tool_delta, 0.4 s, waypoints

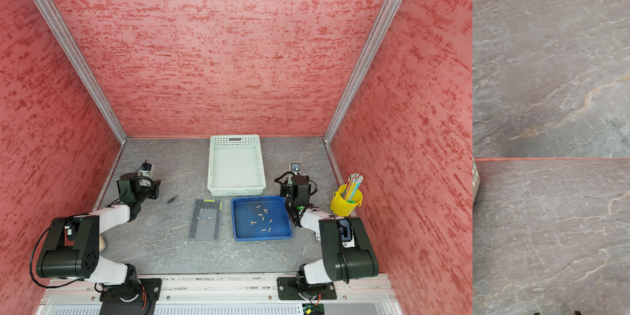R 233 789 531, 6 45 89, 100 -5 -4, 20. L -359 801 528, 9 54 84, 99 7 -15, 38. Camera 888, 0 77 64, 100 0 0

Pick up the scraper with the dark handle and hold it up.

R479451476518461479499 L474541491468469518499
